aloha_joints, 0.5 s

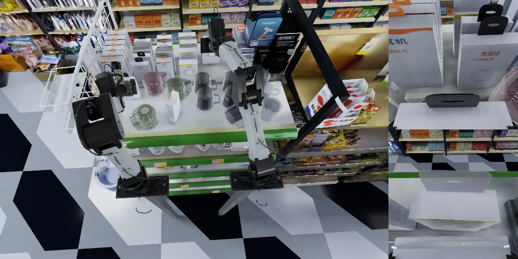R joints 12 146 134 -28 9 8, 663 -108 120, 77 1 -64, 1 -100 -1, 83. L joints 17 98 46 24 19 9, 458 309 114, 89 -7 -44, -7 -100 0, 78. Camera -188 23 827, 47 -2 -88, -6 -100 -1
[0.290, 1.712, 0.804, 0.423, 0.327, 0.161, 0.84, 0.218, 2.543, 2.338, -0.496, 0.154, 0.144, 0.90]

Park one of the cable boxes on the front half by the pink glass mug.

[0.291, 1.719, 0.806, 0.418, 0.327, 0.165, 1.00, 0.219, 2.539, 2.301, -0.492, 0.156, 0.143, 1.00]
